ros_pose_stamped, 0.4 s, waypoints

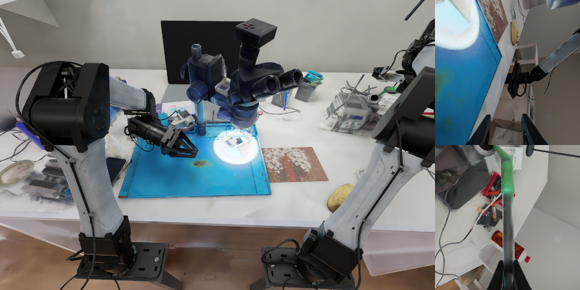R 454 -633 234, 32 -75 -58, 50 -39 78, 11. L 264 75 118, -26 -90 -34, -32 -25 91, 36. Camera -79 -11 546, 66 2 -75, 3 -100 0
right_pose: {position: {x: 0.4536, y: -0.6326, z: 0.2343}, orientation: {x: 0.834, y: 0.310, z: 0.023, w: 0.456}}
right_gripper: {position: 0.0113}
left_pose: {position: {x: 0.2641, y: 0.0751, z: 0.1182}, orientation: {x: 0.790, y: -0.213, z: -0.011, w: 0.575}}
left_gripper: {position: 0.0357}

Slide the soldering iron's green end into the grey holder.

right_pose: {position: {x: 0.4517, y: -0.6323, z: 0.2362}, orientation: {x: 0.836, y: 0.324, z: 0.027, w: 0.441}}
right_gripper: {position: 0.0000}
left_pose: {position: {x: 0.2638, y: 0.0752, z: 0.1182}, orientation: {x: 0.791, y: -0.210, z: -0.007, w: 0.575}}
left_gripper: {position: 0.0356}
